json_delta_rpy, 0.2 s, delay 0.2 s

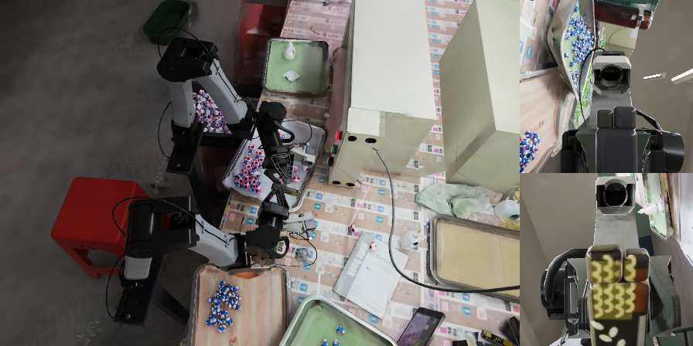R 331 25 174, 4 100 -1, -20 0 -98, 23. L 349 56 165, 41 -90 -11, 21 -2 98, 44. Camera 355 -402 974, -8 51 -86, 99 16 0

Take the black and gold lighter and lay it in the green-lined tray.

{"right": {"grip": 0.17}, "left": {"position": {"x": 2.8, "y": -5.1, "z": -1.0}}}
